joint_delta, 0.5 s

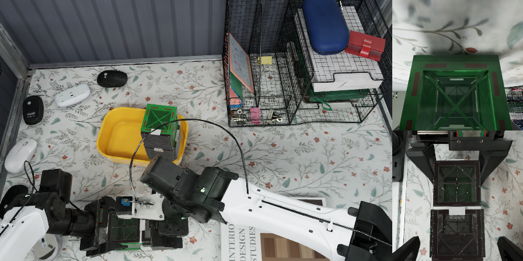R joints 60 103 84 -43 -13 -27, 185 101 133, 0 51 -86, 100 0 1, 89. L joints 2 77 36 -51 44 -87, 182 188 63, 0 -71 -70, 100 0 0, 77. Camera -5 11 864, 49 -1 -87, -5 -100 -1

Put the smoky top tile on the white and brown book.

R499505492509500499500 L499504499506480502459
